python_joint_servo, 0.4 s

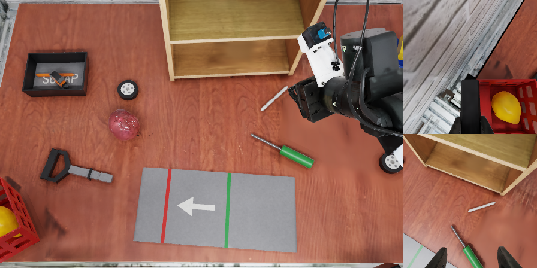R joints 18 81 78 -47 -4 -5, 360 -173 250, 58 27 -77, 42 -91 0, 50. L joints 78 59 66 -69 22 41, 110 512 244, 46 35 -82, 54 -84 -6, 18. Camera 22 22 855, 37 0 -93, 0 -100 0
right.servo_j([0.320, 1.413, 1.357, -0.815, -0.067, -0.089])
right.gripper.move(0.050)
left.servo_j([1.367, 1.022, 1.149, -1.207, 0.389, 0.707])
left.gripper.move(0.018)

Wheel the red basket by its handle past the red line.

right.gripper.move(0.051)
left.servo_j([1.369, 1.014, 1.157, -1.183, 0.544, 0.683])
left.gripper.move(0.000)
